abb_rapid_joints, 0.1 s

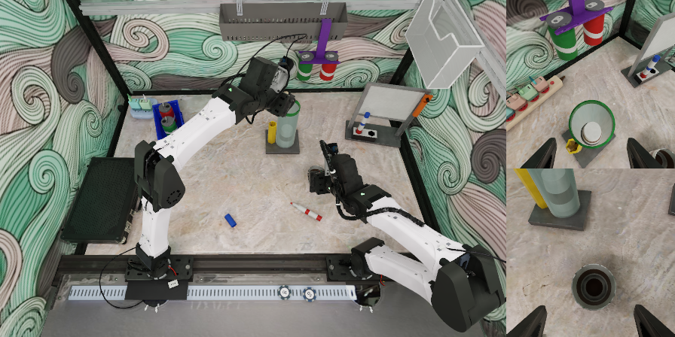R joints 26 56 28 -16 10 14, 270 -204 111, 71 16 -68, 17 -98 -5, 79. L joints -41 117 117 -34 0 0, 445 -77 278, 62 -54 -57, -65 -76 0, 63. Camera -157 2 876, 51 2 -86, 0 -100 -2
T_ROB_R: MoveAbsJ [26.2,55.9,27.8,-16.2,10.4,13.9], vmax, fine, tool0;
T_ROB_R: g_MoveTo 78.8;
T_ROB_L: MoveAbsJ [-40.9,117.0,116.9,-34.2,-0.2,0.2], vmax, fine, tool0;
T_ROB_L: g_MoveTo 63.3;

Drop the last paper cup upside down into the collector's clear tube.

T_ROB_R: MoveAbsJ [27.2,56.3,27.3,-17.9,12.2,12.9], vmax, fine, tool0;
T_ROB_R: g_MoveTo 78.6;
T_ROB_L: MoveAbsJ [-40.8,116.8,117.1,-34.2,-0.1,0.0], vmax, fine, tool0;
T_ROB_L: g_MoveTo 64.4;
